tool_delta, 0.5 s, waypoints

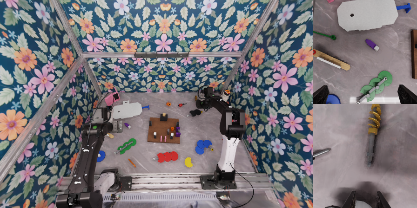R 357 828 663, -8 87 48, 99 11 -3, 28. L -258 672 386, -1 82 57, 100 0 1, 94. Camera 883, 0 77 64, 100 0 0

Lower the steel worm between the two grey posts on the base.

R522506503498510504501 L500500500500500500501
